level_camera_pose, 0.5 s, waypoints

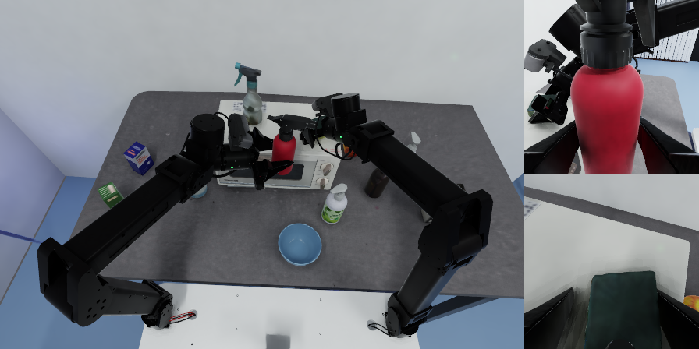R 166 633 601, -24 63 74, 95 0 31, 74. L 53 531 417, 96 19 22, 22 1 -97, 48. Camera 845, 0 83 56, 100 -1 0
R541658400476563574595500531074 L513633354596519522522501403048

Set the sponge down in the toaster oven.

R542658401473547584595500530070 L513633354596519522522501402005
